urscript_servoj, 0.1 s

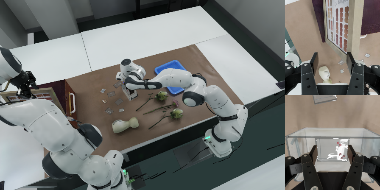R joints 36 52 8 -58 -5 110 -59, 575 110 46, -3 2 -100, 98 22 -2, 60. L joints 39 0 -19 -73 0 74 -50, 473 630 465, 0 0 -100, 96 -27 0, 55. Camera -121 250 1150, 48 -18 -86, -35 -94 0
servoj([0.6260, 0.9089, 0.1477, -1.0077, -0.0928, 1.9173, -1.0288]) # right
rq_move(80) # right
servoj([0.6845, 0.0057, -0.3319, -1.2726, -0.0001, 1.2902, -0.8726]) # left
rq_move(96) # left

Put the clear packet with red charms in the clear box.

servoj([0.6197, 0.8976, 0.1457, -1.0392, -0.0941, 1.9513, -1.0278]) # right
rq_move(114) # right
rq_move(95) # left
